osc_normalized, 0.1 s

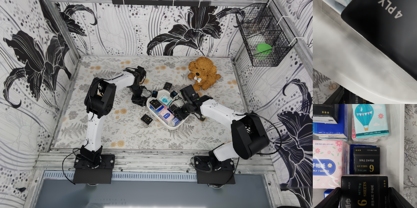R 266 -138 76, 32 27 -91, 69 -72 2, 69. L 364 77 21, -5 -26 -96, -98 17 1, 56. Camera -191 -4 940, 50 0 -86, 1 -100 1

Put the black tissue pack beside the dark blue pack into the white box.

[0.001, 0.000, 0.046, 0.002, -0.004, 0.000, -0.52, 0.003, 0.002, 0.042, 0.000, 0.000, 0.000, -0.04]
